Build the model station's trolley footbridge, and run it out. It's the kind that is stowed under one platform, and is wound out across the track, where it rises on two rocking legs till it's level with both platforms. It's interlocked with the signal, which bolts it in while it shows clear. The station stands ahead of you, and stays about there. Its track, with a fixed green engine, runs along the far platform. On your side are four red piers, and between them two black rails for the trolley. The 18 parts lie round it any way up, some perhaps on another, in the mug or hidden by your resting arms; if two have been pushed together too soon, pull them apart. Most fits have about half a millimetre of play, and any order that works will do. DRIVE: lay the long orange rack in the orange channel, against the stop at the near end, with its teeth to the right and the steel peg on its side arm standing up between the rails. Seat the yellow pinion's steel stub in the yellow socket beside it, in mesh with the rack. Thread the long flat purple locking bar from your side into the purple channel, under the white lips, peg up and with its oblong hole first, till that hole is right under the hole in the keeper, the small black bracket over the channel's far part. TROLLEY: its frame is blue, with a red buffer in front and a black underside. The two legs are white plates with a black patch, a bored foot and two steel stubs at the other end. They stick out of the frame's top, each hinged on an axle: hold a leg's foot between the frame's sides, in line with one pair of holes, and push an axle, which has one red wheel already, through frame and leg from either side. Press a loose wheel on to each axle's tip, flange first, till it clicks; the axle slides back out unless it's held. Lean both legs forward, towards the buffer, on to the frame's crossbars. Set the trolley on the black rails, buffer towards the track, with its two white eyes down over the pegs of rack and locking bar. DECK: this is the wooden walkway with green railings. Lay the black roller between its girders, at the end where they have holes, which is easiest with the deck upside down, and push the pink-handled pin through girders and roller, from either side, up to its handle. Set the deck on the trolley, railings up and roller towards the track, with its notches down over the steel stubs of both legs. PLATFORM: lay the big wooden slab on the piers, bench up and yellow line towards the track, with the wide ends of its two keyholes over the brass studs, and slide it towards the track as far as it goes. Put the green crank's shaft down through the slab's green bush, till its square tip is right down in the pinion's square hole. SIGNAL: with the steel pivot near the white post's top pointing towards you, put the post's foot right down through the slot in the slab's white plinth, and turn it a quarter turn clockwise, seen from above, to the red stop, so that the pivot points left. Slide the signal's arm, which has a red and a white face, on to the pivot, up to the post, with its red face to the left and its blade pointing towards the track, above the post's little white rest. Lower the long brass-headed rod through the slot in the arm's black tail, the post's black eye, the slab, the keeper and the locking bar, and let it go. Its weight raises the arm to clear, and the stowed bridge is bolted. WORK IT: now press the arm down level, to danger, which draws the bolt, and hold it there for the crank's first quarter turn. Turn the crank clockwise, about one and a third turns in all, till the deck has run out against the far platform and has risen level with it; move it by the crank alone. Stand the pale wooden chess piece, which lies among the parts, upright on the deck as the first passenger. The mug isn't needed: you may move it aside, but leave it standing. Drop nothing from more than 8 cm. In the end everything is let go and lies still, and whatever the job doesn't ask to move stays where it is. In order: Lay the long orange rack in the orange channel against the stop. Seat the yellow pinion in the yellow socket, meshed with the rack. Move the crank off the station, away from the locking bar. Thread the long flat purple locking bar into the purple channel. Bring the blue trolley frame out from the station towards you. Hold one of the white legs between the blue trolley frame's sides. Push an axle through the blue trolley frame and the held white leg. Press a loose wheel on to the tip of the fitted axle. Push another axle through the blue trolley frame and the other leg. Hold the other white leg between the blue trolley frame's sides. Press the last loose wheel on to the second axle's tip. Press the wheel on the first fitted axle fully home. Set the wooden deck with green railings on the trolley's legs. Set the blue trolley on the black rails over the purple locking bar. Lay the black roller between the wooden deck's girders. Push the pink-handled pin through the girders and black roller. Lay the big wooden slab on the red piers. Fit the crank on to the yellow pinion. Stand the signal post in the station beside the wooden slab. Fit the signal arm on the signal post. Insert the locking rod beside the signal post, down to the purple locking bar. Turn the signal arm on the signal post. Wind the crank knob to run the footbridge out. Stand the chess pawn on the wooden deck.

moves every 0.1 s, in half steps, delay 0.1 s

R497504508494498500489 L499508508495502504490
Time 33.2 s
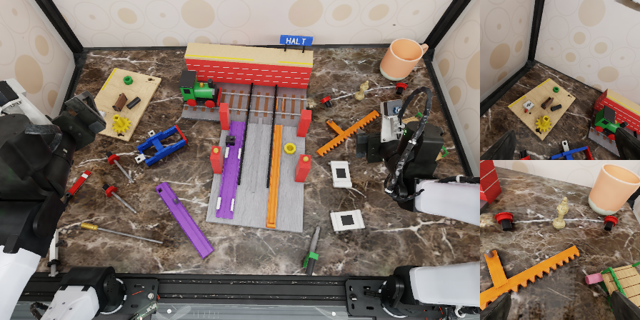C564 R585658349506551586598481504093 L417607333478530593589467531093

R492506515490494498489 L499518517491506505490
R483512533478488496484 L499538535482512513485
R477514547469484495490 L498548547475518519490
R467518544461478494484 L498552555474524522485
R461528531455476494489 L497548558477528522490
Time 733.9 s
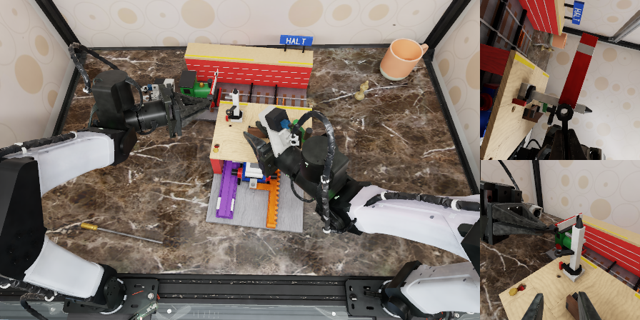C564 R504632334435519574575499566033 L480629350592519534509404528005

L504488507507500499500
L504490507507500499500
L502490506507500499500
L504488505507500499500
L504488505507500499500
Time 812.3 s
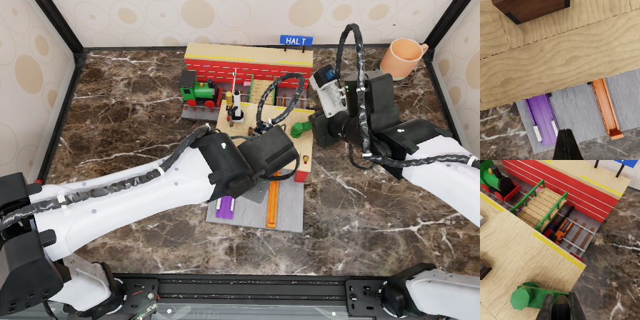C564 R539636344469570564589498545015 L501648312507593536591509461000

R505514496 L545480530520492474500
R505514496 L542476530520494474500
R505514496 L542476530519496476500
R505514496 L543474531519496476500
R505514496 L542474530516496476500
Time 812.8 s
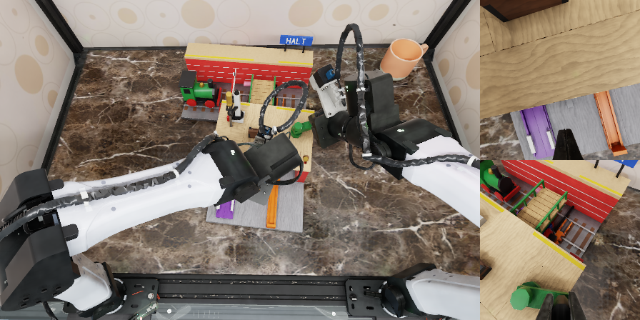C564 R539636344469570564589498545015 L502652313506592538592509462000

R503514495 L539476527516496476500
R503514495 L538476528516496476500
R503514495 L538474528517496477500
R503514495 L538468528516496478500
R503514495 L538464528516496478500
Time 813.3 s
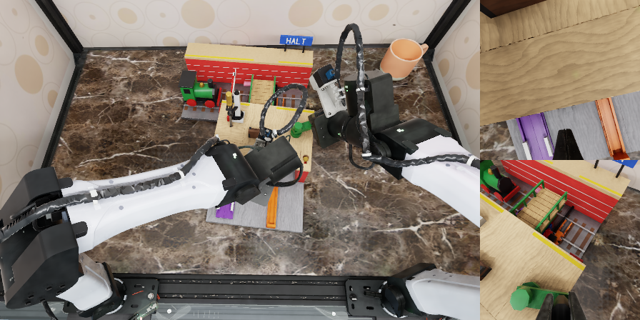C564 R539636344469570565589498545015 L503655313506592538592509462000

R503514495 L538460528516496476500
R505514493 L538458528516496476500
R505514493 L536458527516496476500
R503512492495500497500 L538458525516496476500
R503512492495500497500 L537458524516498478500
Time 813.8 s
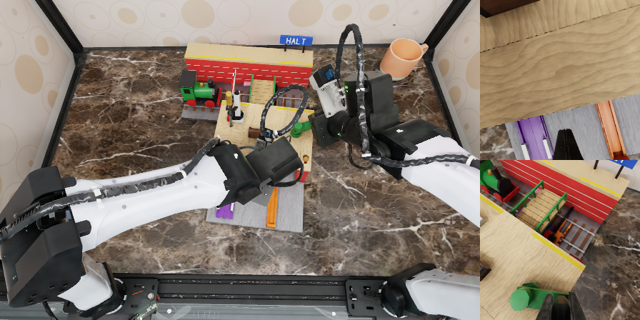C564 R539636344469569565589498545015 L503655313507592538592509462000

R503512492495500497500 L535458525516496478500
R503512492495500497500 L535458525516496478500
R503512492495500497500 L535458525516496478500
R505512493495502497500 L534458526516496478500
R505512493495502497500 L535458525516496478500
R505512493495502497500 L535458525514496477500
R506512492495502497500 L535458525514496477500
R508512493495502497500 L535458525516496478500
R508512493495502497500 L535458525516496478500
R508512493495502497500 L535458525516496478500
R505512493495500497500 L535458525516496478500
R505512493495500497500 L535458525514496477500
R505512493495500497500 L534460524514498477500
R503512492495500497500 L530462522513498481500
R503512492495500497500 L526464517511498482500
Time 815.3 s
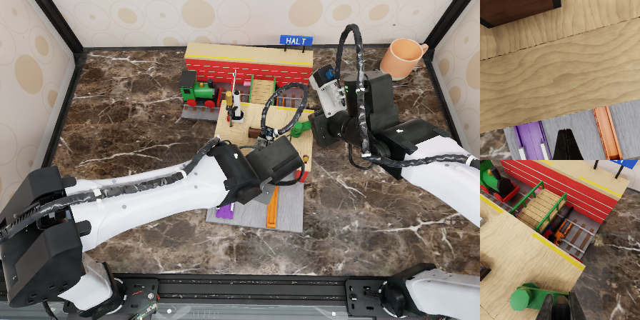C564 R539636345469569565589498545015 L505655314509591540593507463000

R503512492495500497500 L523466517510498484500
R505512493495500497500 L522466516510498484500
R505512493495500497500 L522466516510498484500
R505512493495500497500 L524466522510498484500
R503512492495500497500 L524464527510498484500
R503512492495500497500 L525464526510500484500
R502512493 L526464530510500484500
R503512492495500497500 L525468534509500486500
R505512493 L523470533509500486500
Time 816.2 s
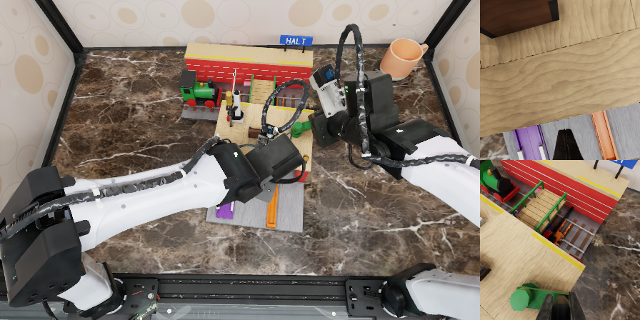C564 R539636345469569565589498545015 L505653316510591541593506464000

R505512493 L526472533508500488500
R505512493 L523476533508502488500
R503512492 L523476530508502488500
R502508496 L521474530508500488500
R501504502496500498500 L523472530509500486500
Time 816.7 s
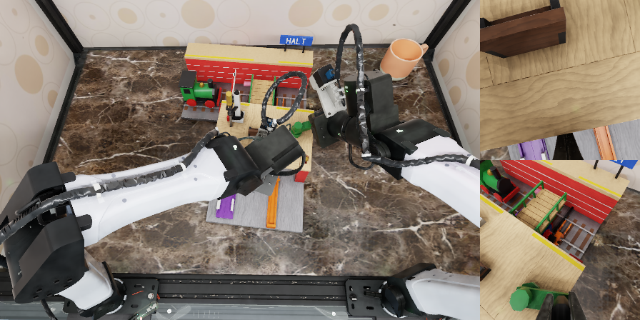C564 R539636345469569565589498545015 L506652319510590542593506465000

R501502504 L525472529511500485500
R500500506498498501500 L523470530512500487500
R498496507 L523468533514500485500
R498496507 L522468531514500485500
R498494510501496502500 L523466536517498486500
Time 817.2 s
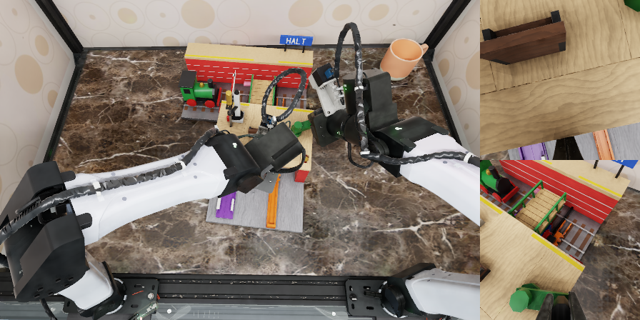C564 R539637346469570564589498545015 L506652320511590543593505465000

R496490511 L524462540518498484500
R496488511 L524462543518496484500
R496486514 L525458547520496483500
R496482517504496502500 L526456551521496482500
R496482514505496503500 L526454551521496482500
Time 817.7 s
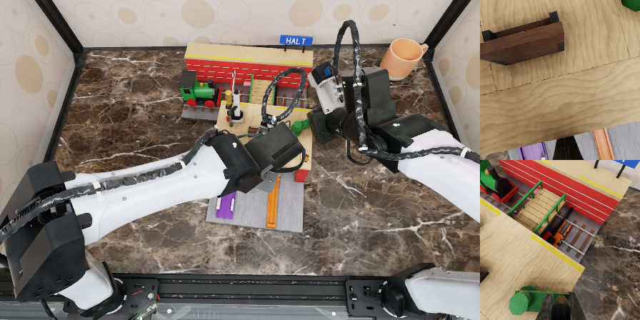C564 R539637347469571564589498545015 L506652320511589543593505465000

R498480513505496503500 L525456550521496482500
R498480510505496503500 L525456550520494483500
R496480511507496502500 L526456549521494482500
R496480511507496502500 L526456549521494482500
R496480511507496502500 L526456549521494482500
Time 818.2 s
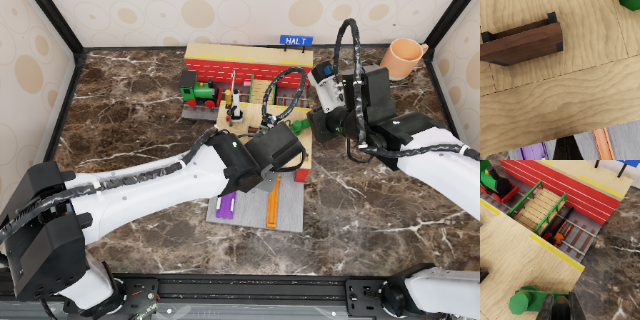C564 R539637347468571563589499545015 L506651320511589543593506464000

R496480511507496502500 L525456550521494482500
R496480511507496502500 L525456550521494482500
R496480511507496502500 L526456549521494482500
R498480510507496502500 L526456549521494482500
R498480510507498502500 L525456550521494482500
R497480508507500502500 L525456550521494482500
R498480510507500502500 L526456549521494482500
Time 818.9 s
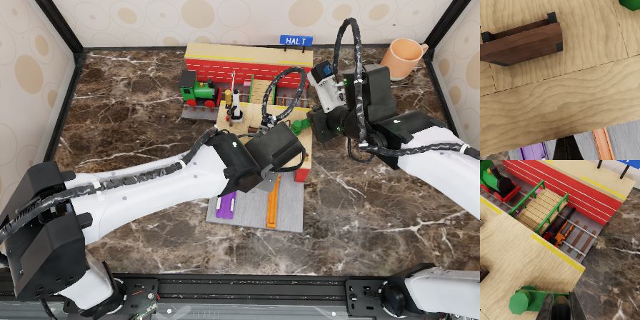C564 R539637347467571563588499547015 L506651320511589543593505464000

R498480510507500502500 L525456550521494482500
R498480510507500502500 L526456549521494482500
R498480510505500503500 L526456549521494482500
R498480510505502503500 L526456549521494482500
R498482510505502503500 L526456549521494482500
R497482508507502502500 L526456549521494482500
R497480508507502502500 L525456547520494483500
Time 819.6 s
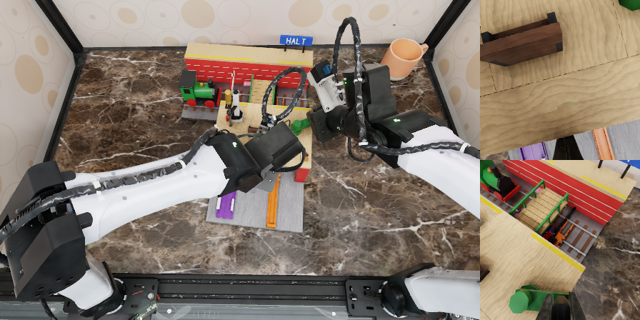C564 R539637347467571562588499548015 L506651320511589543593506464000

R497482508507502502500 L525458547520494483500
R498482510507502502500 L525458544520496483500
R497482508507502502500 L525458544520496483500
R497482508507502502500 L525458544521496482500
R499482508507502502500 L525458544521494482500
R499482508507502502500 L525458544521494482500
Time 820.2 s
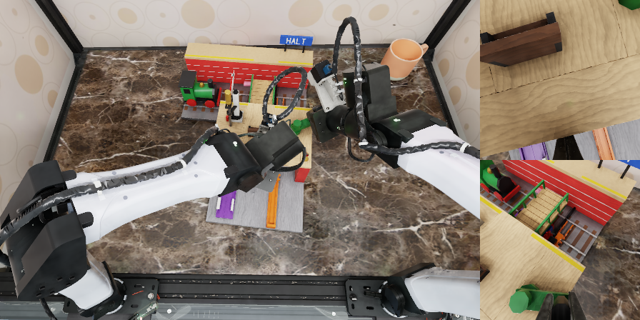C564 R539637347467571562588499548015 L506651320511590543593506464000

R498482501507500502500 L525458544520494480500
R499482496505500503500 L525458544520494480500
R500482494505500503500 L525458544521494482500
R501484489505500503500 L525458544521494482500
R501486483 L525458544521494482500
R500486479 L525458544520494480500
R499486474 L525458544520494480500
R496486474 L525458544521494482500
R497486479 L525458544521494482500
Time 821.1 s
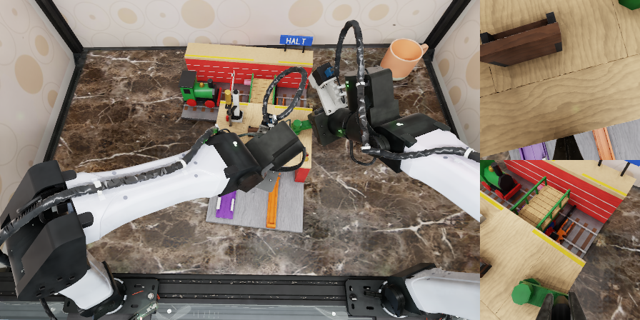C564 R539637345467571562588499548015 L506651320511590543593506464000

R497486479504500505500 L525458544521494482500
R496484480 L525458544521494482500
R494484481504500505500 L525458544521494482500
R492484478504500505500 L525458544520494480500
R489484478505502506500 L525458544520494480500
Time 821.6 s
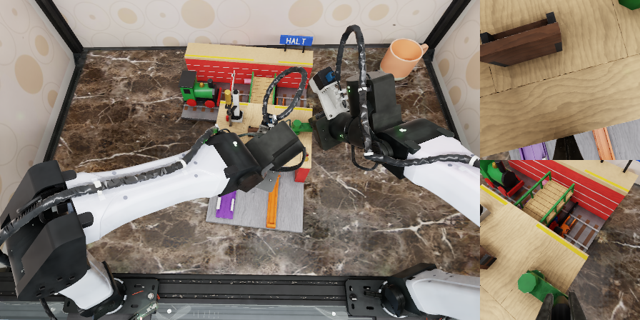C564 R539637343467571562588499548015 L506651320511590543593506464000

R490484479505502506500 L525458544521494482500
R487484479505500506500 L525458544521494482500
R484482479505500506500 L525458544521494482500
R484482482505500506500 L524458546521494482500
R482482479505500506500 L525458544520494480500
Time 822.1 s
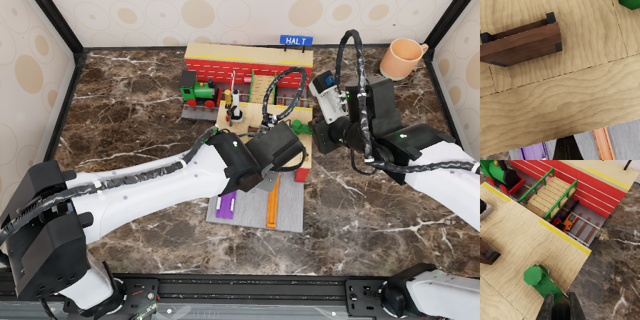C564 R539637340468571562588498547015 L506651320511590543593506464000

R479482479507498508500 L525458544520494480500
R479482479507498508500 L525458544521494482500
R474480480507496508500 L525458544521494482500
R474480483507498508500 L525458544521494482500
R474480483507496508500 L525458544521494482500
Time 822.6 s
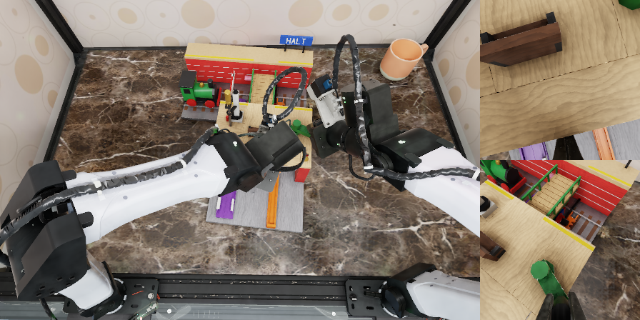C564 R538637338469571563589497546015 L506651320511590543593506464000

R471478482507496508500 L527458546520494480500
R469478482508496509500 L527458546520494480500
R471478485506496510500 L527458546520494480500
R473478487506494510500 L527458546520494480500
R475478493506494510500 L527458546520494480500
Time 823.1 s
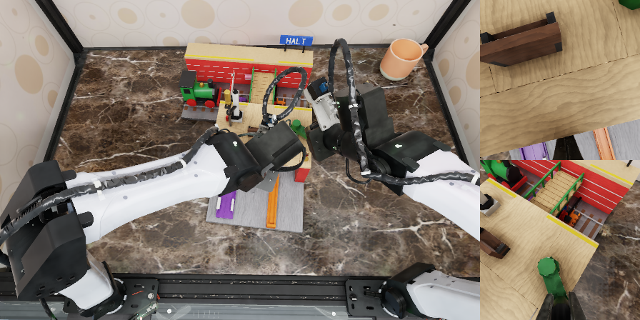C564 R537637337470572563589497546015 L506651320511590543593506464000

R477478491508494512500 L527458546520494480500
R477478491508494512500 L527458546520494480500
R475478493508494512500 L527458546520494480500
R475478493506494510500 L527458546520494480500
R475478493508494512500 L527458546520494480500
R475478493508494512500 L527458546520494480500
R475478493506494510500 L527458546520494480500
R477478491506494510500 L527458546520494480500
R475478493508494512500 L527458546520494480500
R475478493508494512500 L527458546520494480500
R475478493508494512500 L527458546520494480500
R477478491506494510500 L527458546520494480500
R475478493508494512500 L527458546520494480500
R479478494506494510500 L527458546520494480500
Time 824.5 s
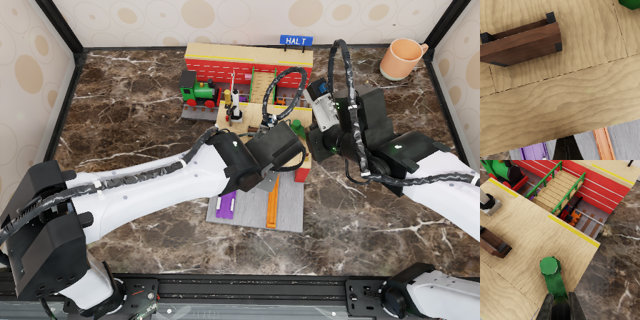C564 R536637336470572563589497546015 L506651320511590543593506464000

R480478496508496509500 L527458546520494480500
R482478497508496509500 L527458546520494480500
R482478497508496509500 L527458546520494480500
R482478497508496509500 L527458546520494480500
R482478497508496509500 L525458544520494480500
R482478497508496509500 L527458546520494480500
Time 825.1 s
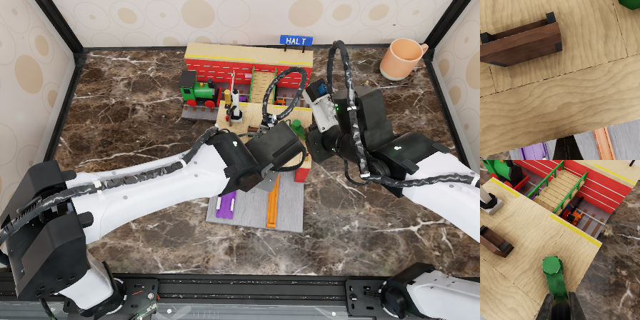C564 R536637336470572563589497546015 L506651320511590543593506464000

R483478499508496509500 L527458546520494480500
R483478499508496509500 L527458546520494480500
R484478500508496509500 L527458546520494480500
R484478500508496509500 L527458546520494480500
R486478502508496509500 L527458546520494480500
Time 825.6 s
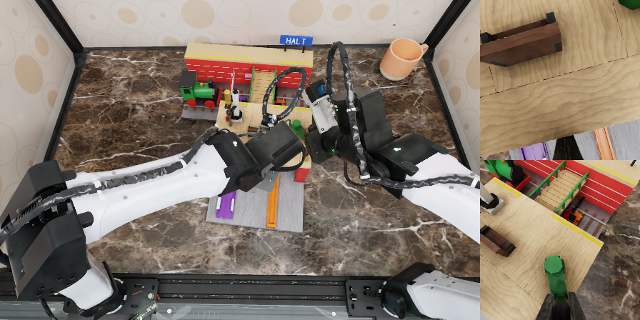C564 R535637336469571563589497546015 L506651320511590543593506464000

R486478502507496508500 L527458546520494480500
R480476501508494509500 L527458546520494480500
R474472501509494511500 L527458546520494480500
R472470501510494512500 L527458546520494480500
R467468502510492512500 L527458546520494480500
R464466502512492514500 L527458546520494480500
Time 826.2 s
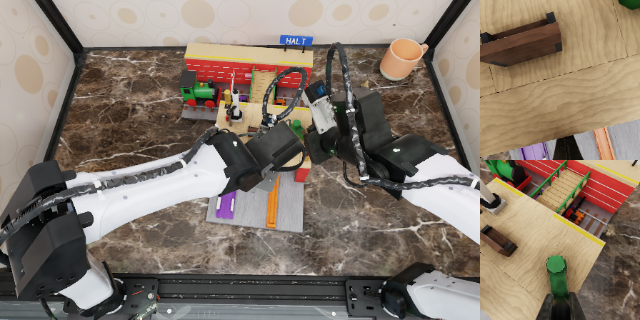C564 R535637335469571563589498546015 L506651320511590543593506464000

R460464503512490514500 L527458546520494480500
R456462504513490515500 L527458546520494480500
R450460504513490515500 L527458546520494480500
R447458503513490515500 L527458546520494480500
R444458506516488515500 L527458546520494480500
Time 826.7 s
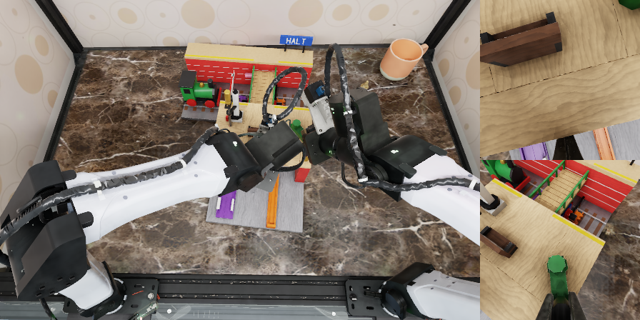C564 R534637335471571564590497544015 L506651320511590543593506464000

R446458507516486515500 L527458546520494480500
R446458507514484517500 L527458546520494480500
R446458507514484517500 L527458546520494480500
R446458507514484517500 L525458544520494480500
R446458507514484517500 L527458546520494480500
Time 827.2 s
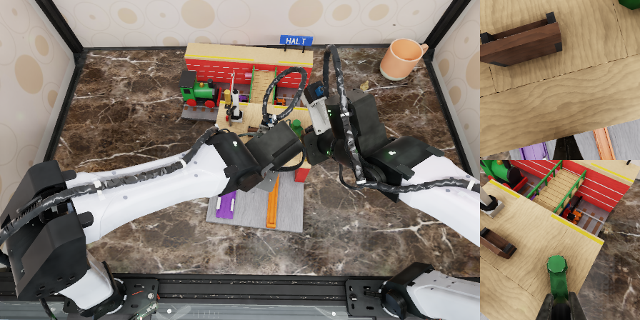C564 R534637335473571565591497542015 L506651320511590543593506464000

R446458507514482517500 L525458544521494482500
R446458507514482517500 L527458546520494480500
R446458507514482517500 L527458546520494480500
R444458506514482517500 L527458546520494480500
R441458506514482517500 L527458546520494480500
R439460506514482517500 L527458546520494480500
R437460504514480517500 L527458546520494480500
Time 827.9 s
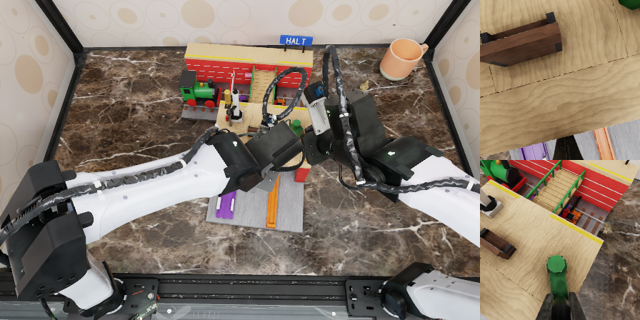C564 R534637335473571565591496541015 L506651320511590543593506464000

R435460504513480518500 L527458546520494480500
R432460504513480518500 L527458546520494480500
R432462504513480518500 L527458546520494480500
R429462503513478518500 L527458546520494480500
R434462507513480518500 L527458546520494480500
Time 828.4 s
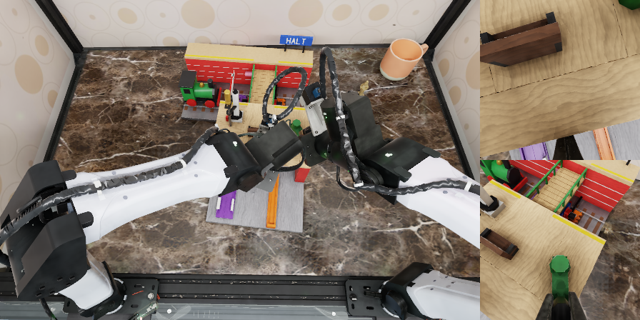C564 R532637334472571565590496543015 L506651320511590543593506464000

R447462512512484516500 L527458546520494480500
R458462513512488516500 L525458544520494480500
R459462514512488516500 L527458546520494480500
R459462514512488516500 L525458544520494480500
R458462513512488516500 L525458544520494480500
R458462513512488516500 L527458546520494480500
R459462514512488516500 L527458546520494480500
R459462514512488516500 L525458544520494480500
R459462514512488516500 L527458546520494480500
R459462514512488516500 L525458544521494482500
R458462513510488515500 L525458544520494480500
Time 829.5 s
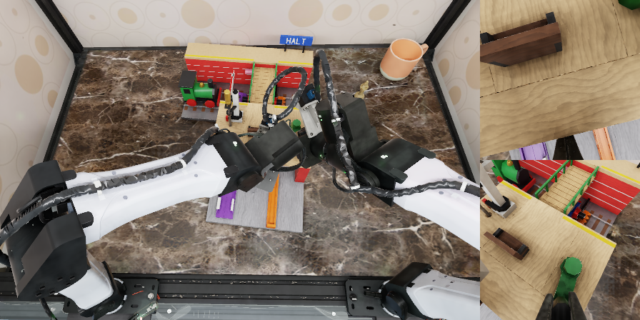C564 R530637334470570565589497545015 L506651320511590543593506464000

R461462513512488514500 L525458544520494480500
R469462513510492512500 L525458544520494480500
R479464513512494511500 L525458544521494482500
R481464511512496511500 L525458544521494482500
R481464511512496511500 L525458544520494480500
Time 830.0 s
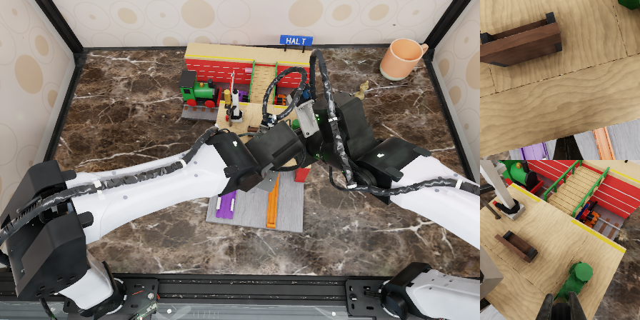C564 R527637334467570563588499548015 L506651320511590543593506464000

R481464511512496511500 L525458544520494480500
R482464513512496511500 L525458544520494480500
R482464513512496511500 L525458544521494482500
R482464513512496511500 L525458544521494482500
R482464513512496511500 L525458544520494480500
R482464513512496511500 L525458544520494480500
R484464512511498509500 L525458544520494480500
R486466512509498508500 L525458544521494482500
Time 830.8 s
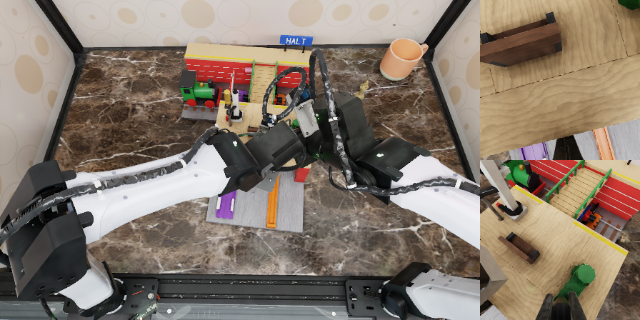C564 R526636334465569564587500549015 L506651320511590543593506464000

R491470511508500506500 L525458544521494482500
R492470509508500506500 L525458544520494480500
R492472509508500506500 L525458544520494480500
R495478510507502505500 L524462537518496481500
R499484508505502503500 L522464531517496483500
R504490507503502500500 L517472517512498484500
R505496506502504499500 L513478502509498486500
R510502505500504497500 L505480490505500488500
R514508504498506494500 L499482477502502490500
R517514501496506493500 L489470475502502490500
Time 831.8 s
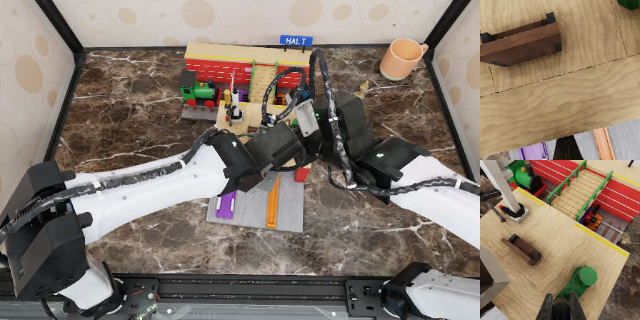C564 R526636334465569564587500549015 L506651320512589544593505464000

R521522500495508491500 L481462472499502493500
R521520500495508491500 L474454470498502494500
R521520500495508491500 L467456468495504497500
R521520500495508491500 L455460470492506497514
R521520500495508491500 L446460475492510494507
